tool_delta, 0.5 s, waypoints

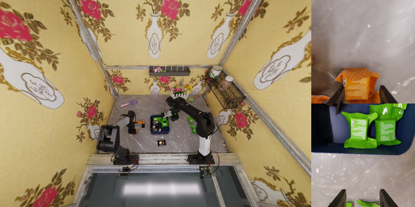R 154 761 452, 0 100 1, -7 -1 100, 44. L -216 855 367, 8 100 -1, 14 -2 -99, 49. Camera 882, -1 77 64, 100 1 0

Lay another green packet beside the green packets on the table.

R567494533501499501499 L480503441501500500501
